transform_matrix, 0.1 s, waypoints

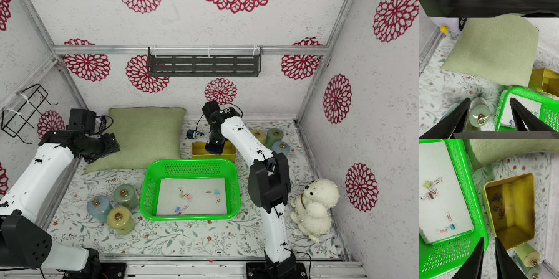R 422 -94 165, 25 15 -96, 95 -22 22, 19. L 362 292 234, 55 -2 -84, 33 -91 24, 70. Camera -143 -77 861, 67 0 -75, 0 -100 1
right matrix: 0.175 0.952 0.252 0.422 0.965 -0.217 0.148 -0.094 0.196 0.217 -0.956 0.165; gripper: 0.019
left matrix: 0.769 0.332 0.546 0.362 0.408 -0.913 -0.019 0.292 0.492 0.238 -0.837 0.234; gripper: 0.070

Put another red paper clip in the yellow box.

right matrix: 0.047 0.998 0.031 0.321 0.993 -0.051 0.110 -0.078 0.112 0.025 -0.993 0.066
left matrix: 0.768 0.329 0.550 0.362 0.406 -0.914 -0.021 0.291 0.496 0.239 -0.835 0.233
